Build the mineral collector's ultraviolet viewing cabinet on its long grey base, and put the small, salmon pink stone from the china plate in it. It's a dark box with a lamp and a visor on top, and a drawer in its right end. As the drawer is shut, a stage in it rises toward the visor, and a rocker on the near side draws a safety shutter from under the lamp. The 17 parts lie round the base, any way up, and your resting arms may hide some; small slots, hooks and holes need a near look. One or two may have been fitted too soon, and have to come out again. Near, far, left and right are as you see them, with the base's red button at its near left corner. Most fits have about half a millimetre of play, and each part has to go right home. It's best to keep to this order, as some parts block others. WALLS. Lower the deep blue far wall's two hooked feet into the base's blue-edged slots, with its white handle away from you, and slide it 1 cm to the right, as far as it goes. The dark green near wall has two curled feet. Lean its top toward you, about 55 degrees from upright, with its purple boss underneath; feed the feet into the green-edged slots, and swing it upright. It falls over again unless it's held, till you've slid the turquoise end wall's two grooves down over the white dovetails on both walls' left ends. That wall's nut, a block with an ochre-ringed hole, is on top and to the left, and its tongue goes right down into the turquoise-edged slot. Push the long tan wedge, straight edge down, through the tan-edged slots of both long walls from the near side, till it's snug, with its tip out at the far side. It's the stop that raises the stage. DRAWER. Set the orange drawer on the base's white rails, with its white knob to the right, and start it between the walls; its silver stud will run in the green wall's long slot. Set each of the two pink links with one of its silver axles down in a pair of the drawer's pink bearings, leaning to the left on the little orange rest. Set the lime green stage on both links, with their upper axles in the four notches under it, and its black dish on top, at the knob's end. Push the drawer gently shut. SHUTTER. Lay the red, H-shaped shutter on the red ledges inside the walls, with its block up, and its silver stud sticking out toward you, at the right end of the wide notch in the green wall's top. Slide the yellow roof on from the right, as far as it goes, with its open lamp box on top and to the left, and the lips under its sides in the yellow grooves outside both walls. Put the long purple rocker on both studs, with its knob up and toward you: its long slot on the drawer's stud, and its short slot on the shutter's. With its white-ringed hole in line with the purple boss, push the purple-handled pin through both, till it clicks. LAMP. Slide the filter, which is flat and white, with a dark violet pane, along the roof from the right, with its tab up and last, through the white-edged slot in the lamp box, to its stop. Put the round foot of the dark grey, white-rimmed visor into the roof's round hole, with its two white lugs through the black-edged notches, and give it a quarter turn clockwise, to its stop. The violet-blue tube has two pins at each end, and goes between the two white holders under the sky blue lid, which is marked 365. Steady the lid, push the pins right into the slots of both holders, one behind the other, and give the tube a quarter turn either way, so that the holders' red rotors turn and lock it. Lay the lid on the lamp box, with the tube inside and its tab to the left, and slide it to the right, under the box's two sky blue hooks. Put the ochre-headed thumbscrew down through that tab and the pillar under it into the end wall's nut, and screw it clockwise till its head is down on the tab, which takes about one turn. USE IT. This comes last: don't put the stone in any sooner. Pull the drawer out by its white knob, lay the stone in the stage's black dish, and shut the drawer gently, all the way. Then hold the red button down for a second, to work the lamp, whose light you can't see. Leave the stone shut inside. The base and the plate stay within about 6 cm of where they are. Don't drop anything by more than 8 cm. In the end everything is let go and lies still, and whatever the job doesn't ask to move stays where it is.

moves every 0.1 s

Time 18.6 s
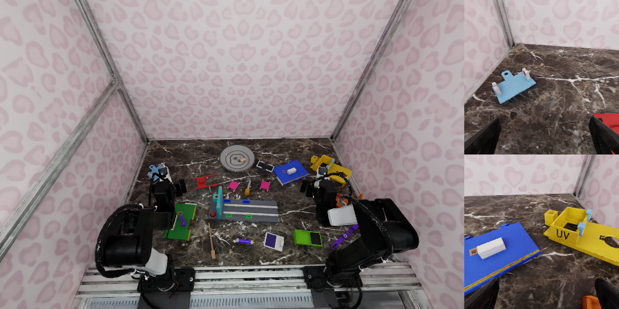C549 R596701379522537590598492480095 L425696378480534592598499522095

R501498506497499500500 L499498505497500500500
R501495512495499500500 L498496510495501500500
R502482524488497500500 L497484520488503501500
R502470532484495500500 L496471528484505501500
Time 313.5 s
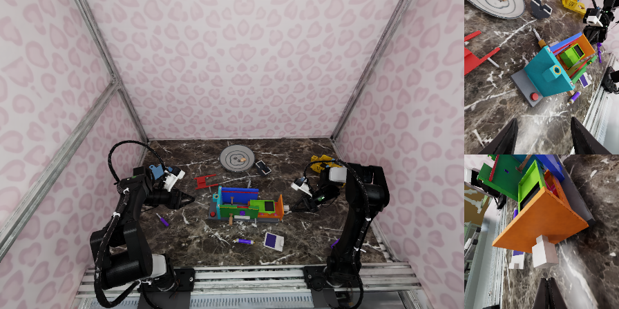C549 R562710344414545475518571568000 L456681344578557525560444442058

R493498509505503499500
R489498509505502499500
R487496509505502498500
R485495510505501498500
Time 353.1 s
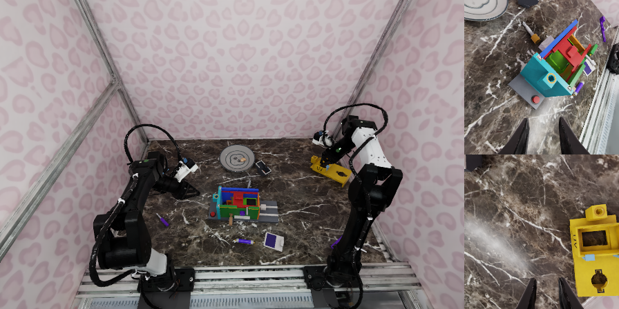C549 R603686394480597516576505564020 L461679348574566514555452432033

R532543528488492481500 L477509484496480484500
R525539522490493485500 L487507487498486489500
R516529511492495490500 L495501493500493493500
R511520507494497493500 L499499496501496496500
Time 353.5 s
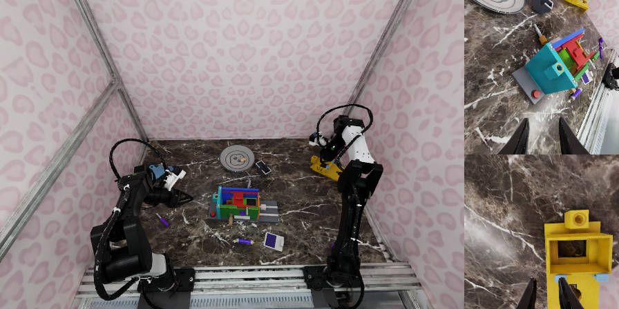C549 R610698404491599511573499569020 L456682345577559522560444442033

R507513498494498495500 L501497497501498497500
R505508495495499497500 L502498497
R504507493495499497500 L502499497
R503507494495499498500 L501499496
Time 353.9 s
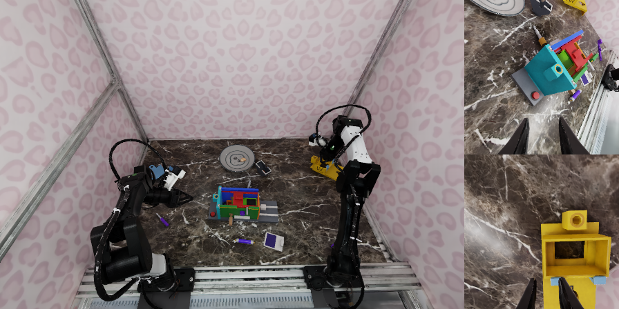C549 R610698404493599510572498570020 L456682345578559523559444442033

R503507494495500498500 L501499497
R503507494495500498500
R502507494496500498500
R502506496497500499500
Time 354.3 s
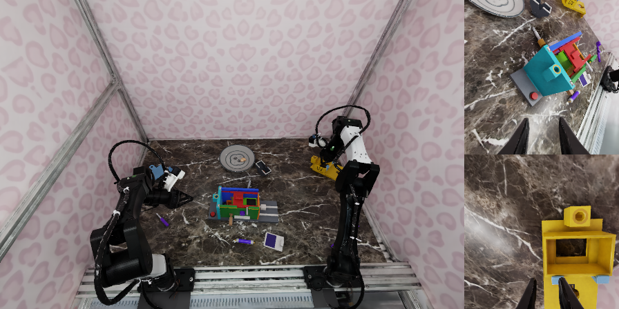C549 R611699403494600507572499570020 L456681344578557524559444442033

R501503498
R500503498
R500502499
hold
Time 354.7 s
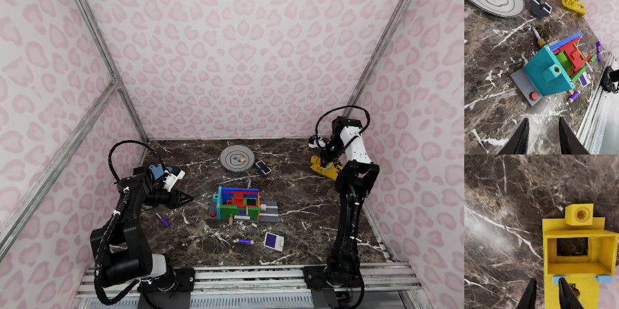C549 R611700403495600506572500570020 L456681344578557524559443442033

hold
R501506509504500499500
R503511519508500499500
R503508520509501498500
R502505516508501499500
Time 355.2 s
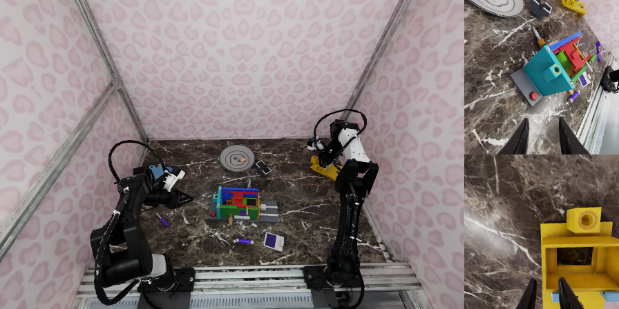C549 R611706404495600506572499570020 L456681344578557524559443442033

R500505509505501499500
R498505504503501500500
R498500504503501500500
R499496505504501500500
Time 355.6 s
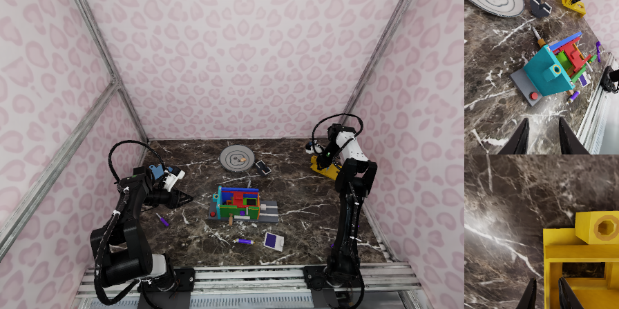C549 R611711403494600504571502570020 L456681344578557524559443442033

R500495506505501499500
R499497505504501500500
R500493505505501499500
R501490505505501499500
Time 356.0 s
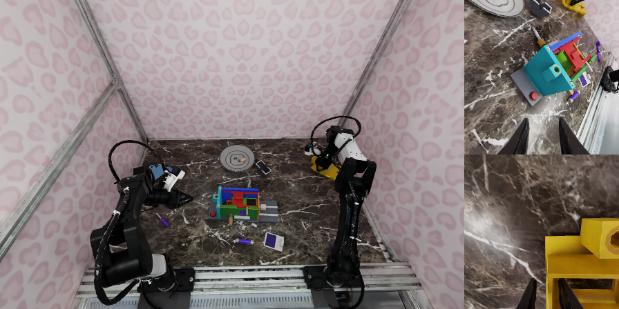C549 R610714403494600502571502570020 L456681344578557524559443442033

R500490503504501500500
R501488503503501500500
R501486503504501499500
R501486503504501499500
R501486504504501499500
R501485504504501499500
R501485504504501499500
R501486504504501500500
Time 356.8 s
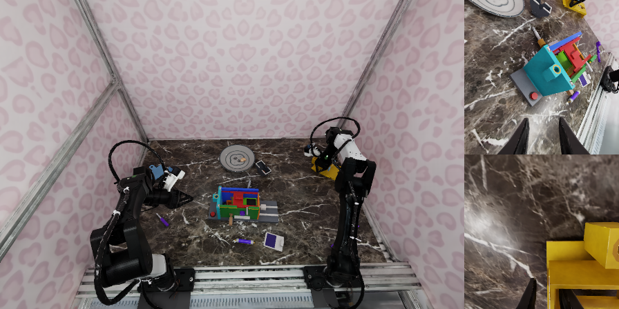C549 R610716402494600502571503570020 L456681344578557524559443442033

R501486503504501500500
R501489503503501500500
R500493502
hold
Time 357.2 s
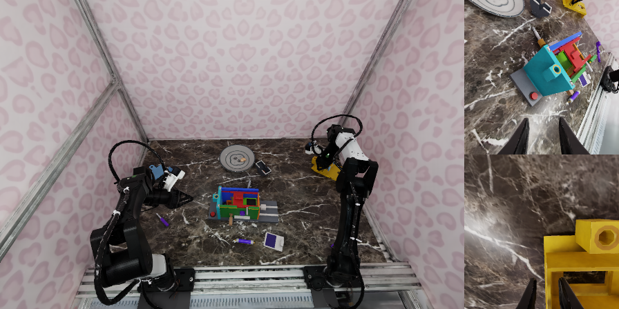C549 R610712403495600505571500570020 L456681344578557524559443442033

R500502501
R500502501
R500502501
R500502501
R500502501
R500502501
R500502501
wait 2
R499501501500500500479
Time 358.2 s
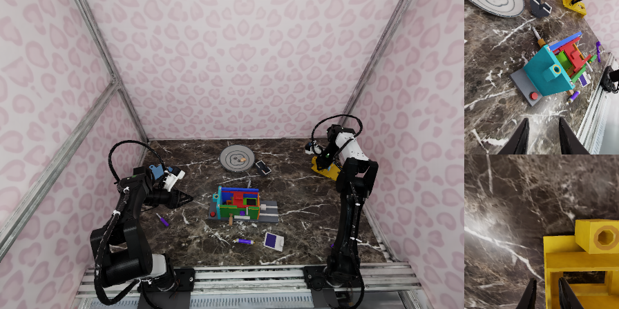C549 R610712403495600505571500570014 L456681344578557524559443442033

R500501501500500500479
R500502501500500500493
R500502500
hold
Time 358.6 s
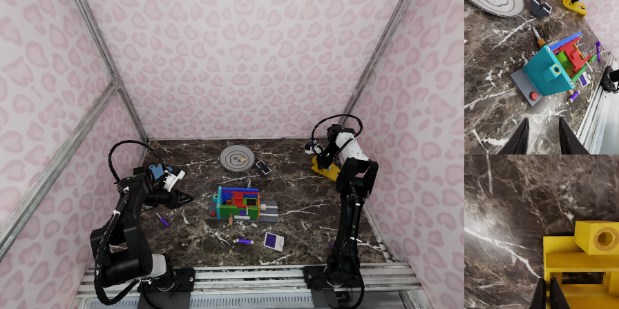C549 R610712403495600505572500570004 L456681344578557524559443442033

R500502500
R500502500
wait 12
R496494492497501501497
R491487484494502501497
R487476486495501501497
R483466489498500501497
R484464495501499500497
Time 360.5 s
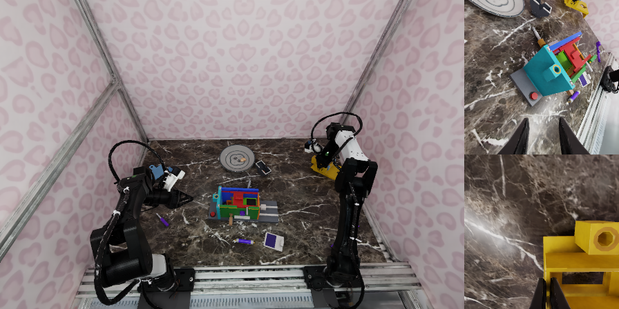C549 R608708402494600504572502569004 L456681344578557524559443442033

R487469497502499500497
R492474496
R496478495
R498482494
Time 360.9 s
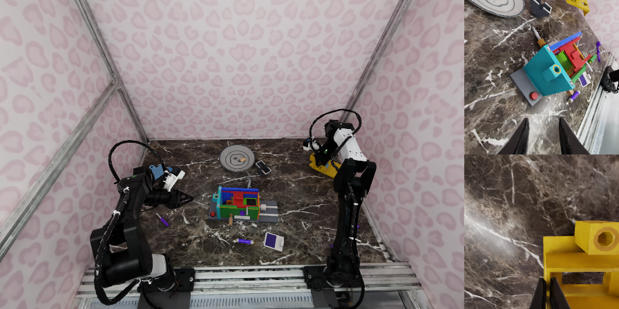C549 R606705403494600505571501570004 L456681344578557524559443442033

R497483493
R488479494502499501497
R479475495503498502497
R457466489505493503497
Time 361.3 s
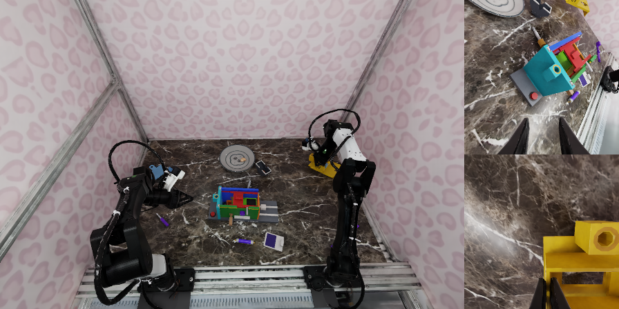C549 R603704403493600504571502571004 L456681344578557524559443442033

R439457483506489504497
R427451474507486505497
R423448472509485505497
R427453463508485506497
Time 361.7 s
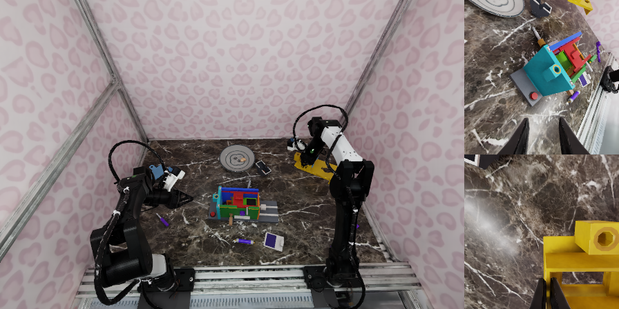C549 R579693394488599506558502581004 L456681344578557524559443442033

R432459458507486506497
R436464451506486506497
R439467447506485507497
R443469441506484507497
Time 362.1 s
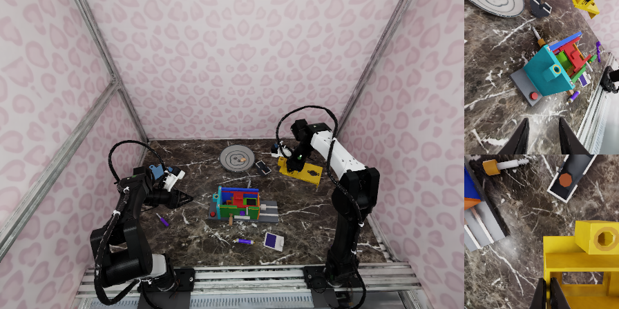C549 R558684378482598506542502591004 L456681344578557524559443442033

R447471437506484508497
R453475432505484508497
R458479428504484509497
R465484432505485509497
